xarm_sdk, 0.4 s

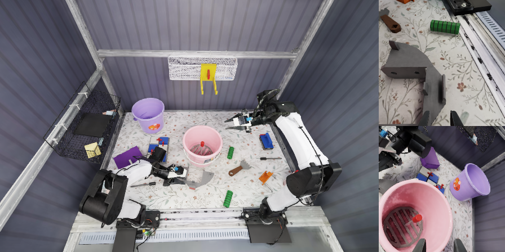R 308 -118 351, 12 89 -44, 80 18 57, 27. L 154 91 95, -19 -84 -50, -97 23 -1, 20. Camera -141 71 878, 64 -2 -76, -2 -100 1
right.set_servo_cartesian([307.7, -117.6, 350.7, 127.6, -43.8, 144.6])
right.set_gripper_position(248)
left.set_servo_cartesian([153.9, 90.7, 95.2, -178.5, -59.8, -104.4])
left.set_gripper_position(183)

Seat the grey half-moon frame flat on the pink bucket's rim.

right.set_servo_cartesian([307.7, -117.6, 350.6, 127.6, -43.8, 144.5])
right.set_gripper_position(245)
left.set_servo_cartesian([146.3, 75.2, 82.5, -180.6, -59.9, -103.3])
left.set_gripper_position(182)
